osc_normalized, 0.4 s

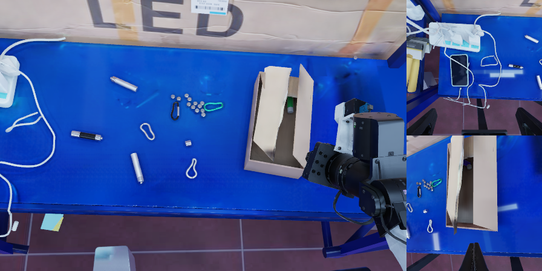R 243 -264 145, 52 19 -83, -17 -93 -32, 3. L 274 353 296, 44 0 -90, 0 -100 0, 95. Camera 0 -1 853, 37 -9 -92, -3 -100 8

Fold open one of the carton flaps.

[0.036, 0.047, -0.117, 0.031, -0.031, -0.017, 0.96, 0.000, 0.000, 0.000, 0.000, 0.000, 0.000, -1.00]
